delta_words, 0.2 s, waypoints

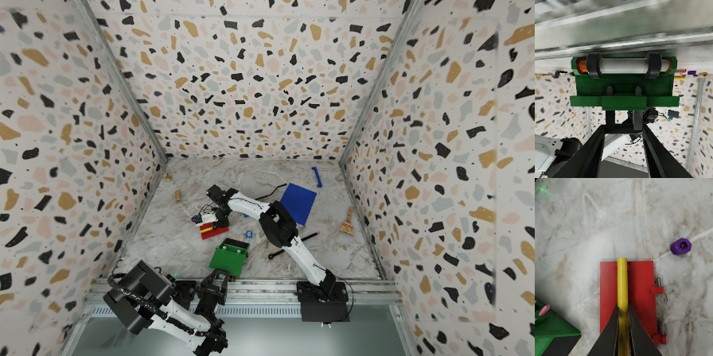R -224 845 396, -46 86 -20, -38 1 92, 12. L -147 784 179, 22 30 93, -97 1 23, 47. Camera 872, 3 76 64, 100 -4 0

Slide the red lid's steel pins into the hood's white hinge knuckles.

R right 30 up 37 away 43 tipaway 0 close 12 L down 1 away 1 tipaway 0 close 45
